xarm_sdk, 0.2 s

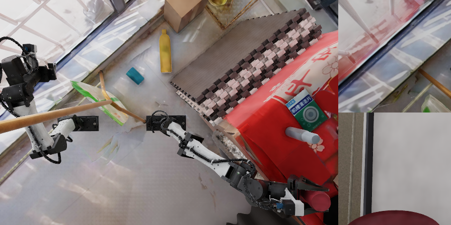R -136 -647 138, 2 -82 56, -100 -2 0, 52. L 271 274 -267, 47 -1 -88, 0 -100 1, 93. Camera 158 -199 852, -7 -3 -100, 0 -100 3
right.set_servo_cartesian([-135.8, -647.0, 138.4, -0.3, -55.6, 91.6])
right.set_gripper_position(472)
left.set_servo_cartesian([270.9, 274.4, -267.5, 179.1, -28.3, 0.6])
left.set_gripper_position(843)

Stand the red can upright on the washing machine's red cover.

right.set_servo_cartesian([-137.7, -655.3, 128.1, -1.0, -58.0, 92.2])
right.set_gripper_position(102)
left.set_servo_cartesian([270.9, 274.4, -267.5, 179.0, -28.3, 0.7])
left.set_gripper_position(850)
